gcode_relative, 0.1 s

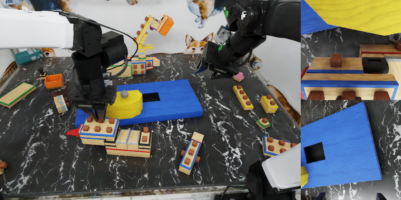R 323 -230 176, 46 29 -84, -11 -92 -38, 51. L 217 84 108, -3 -1 -100, -13 -99 1, 13. Camera -158 -35 505, 74 -4 -67, -6 -100 0

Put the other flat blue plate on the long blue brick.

T1 G91 G1 X0.0 Y0.0 Z0.0 A0.0 B0.0 C0.0 S51.6
T2 G91 G1 X-0.1 Y-0.2 Z-1.3 A0.0 B0.0 C0.0 S0.0
